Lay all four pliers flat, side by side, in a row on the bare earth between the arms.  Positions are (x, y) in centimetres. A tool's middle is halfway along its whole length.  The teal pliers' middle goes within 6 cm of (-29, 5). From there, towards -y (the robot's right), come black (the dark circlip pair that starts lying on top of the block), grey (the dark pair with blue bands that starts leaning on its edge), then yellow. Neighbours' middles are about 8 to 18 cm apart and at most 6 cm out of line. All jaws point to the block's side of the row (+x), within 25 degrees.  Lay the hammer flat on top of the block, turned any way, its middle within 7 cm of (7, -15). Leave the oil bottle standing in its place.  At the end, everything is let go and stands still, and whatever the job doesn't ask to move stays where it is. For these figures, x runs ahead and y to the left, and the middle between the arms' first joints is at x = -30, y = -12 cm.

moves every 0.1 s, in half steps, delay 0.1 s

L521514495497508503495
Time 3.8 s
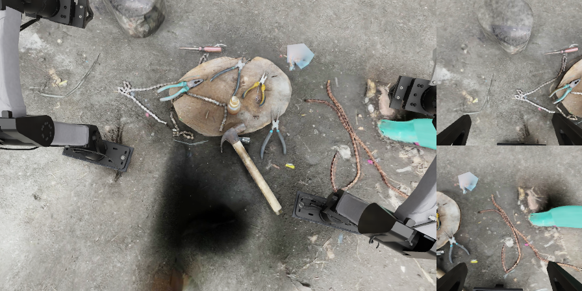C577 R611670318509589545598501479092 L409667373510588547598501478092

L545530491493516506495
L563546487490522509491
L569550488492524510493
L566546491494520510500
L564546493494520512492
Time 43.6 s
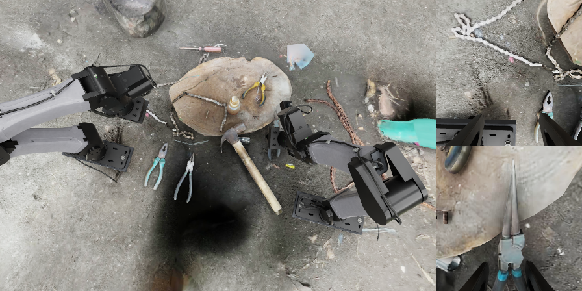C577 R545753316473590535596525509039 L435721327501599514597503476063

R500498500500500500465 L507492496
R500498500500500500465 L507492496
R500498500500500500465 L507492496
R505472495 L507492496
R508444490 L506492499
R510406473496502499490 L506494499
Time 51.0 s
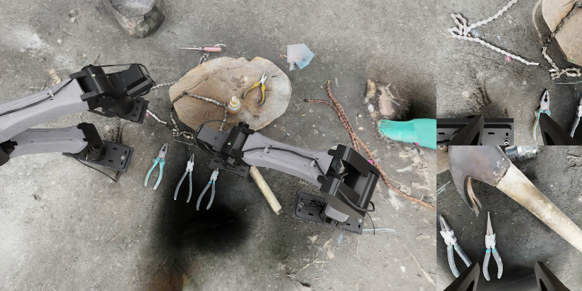C577 R510733286495600496595503468064 L436720326503599514597501475063

R592470544507500486500
R589472545507498486500
R588476549505496485500
R594476558505498485500
R583478548505498485500
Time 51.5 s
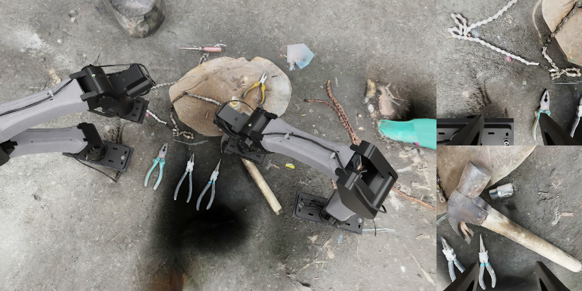C577 R520730298496600500593504464064 L436720326503599514597501475063

R575476548505496485500
R570474555505496486500
R572472569505498486500
R562472562506498488500
R552476564505496486500
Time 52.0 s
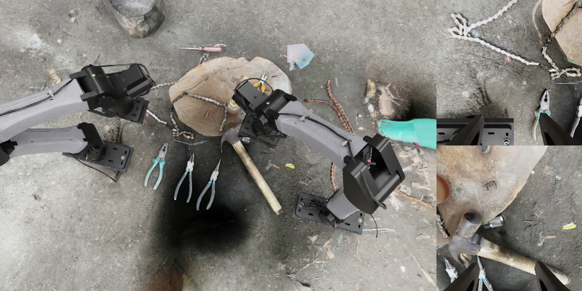C577 R530728310497600503592504461064 L436720326503599514597501475063

R548484565503496485500
R547486577500498484500
R547490561500500484500
R541492560500498484500
R535492564498498484500
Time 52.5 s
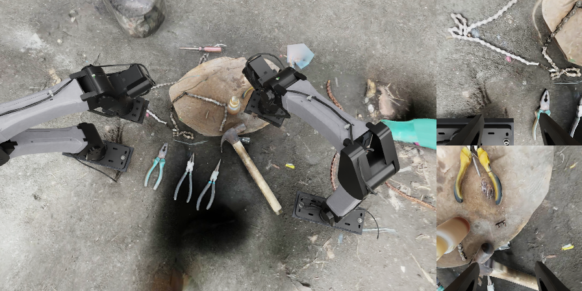C577 R534726325497600508591506459064 L436720326503599514597501475063

R529492581501500485500
R535494562499502486500
R532496558498502484500
R524498560496500484500
R516500576498502484500
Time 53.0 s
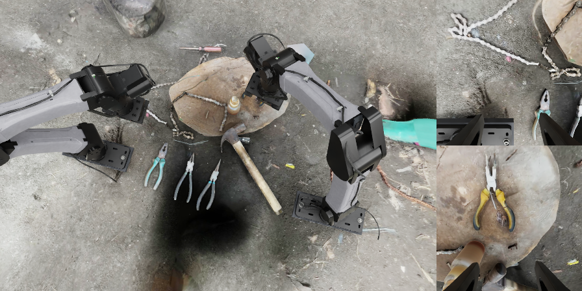C577 R533725339498599511590506457064 L436720326503599514597501475063

R525504556496502484500
R528516541496502484500
R529522528494502483500
R524526531496502484500
R523526529496502484500
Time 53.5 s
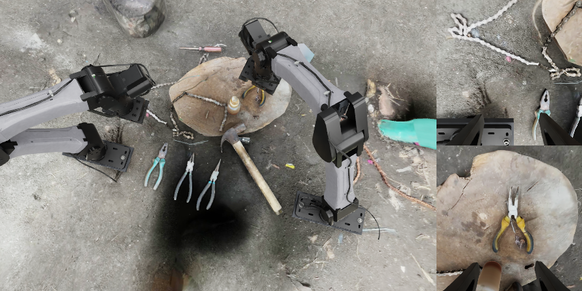C577 R530728351499599513589506456064 L436720326503599514597501475063

R528518522497502486500
R531514517497502488500
R533514511497502488500
R533516509497502488500
R531520509497500488500
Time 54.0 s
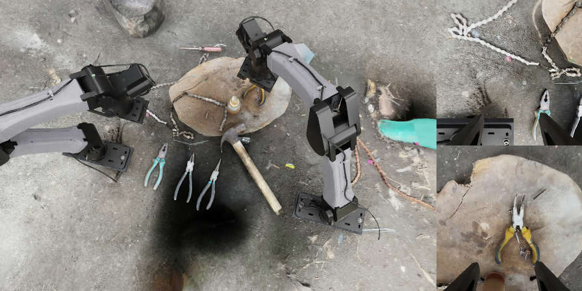C577 R529732354501599512589505455064 L436720326503599514597501475063

R529520508497500488500
R530522507499500488500
R532524507499500488500
R532522505497500488500
R533520500495500489500
